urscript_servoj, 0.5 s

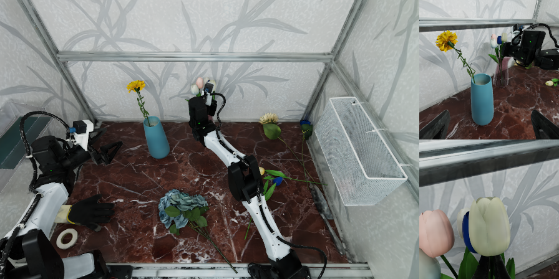R joints 31 151 139 13 47 10, 661 -63 258, 96 -29 0, -29 -94 -18, 3. L joints 19 73 49 13 58 8, 378 282 299, 76 -64 -10, -65 -76 2, 95. Camera -115 -63 885, 64 0 -77, 0 -100 0
servoj([0.5335, 2.6315, 2.4303, 0.2193, 0.8258, 0.1713]) # right
rq_move(247) # right
servoj([0.3383, 1.2724, 0.8568, 0.2346, 1.0187, 0.1356]) # left
rq_move(1) # left

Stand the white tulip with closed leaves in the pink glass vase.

servoj([0.5339, 2.6311, 2.4250, 0.2381, 0.8250, 0.1687]) # right
rq_move(192) # right
rq_move(0) # left
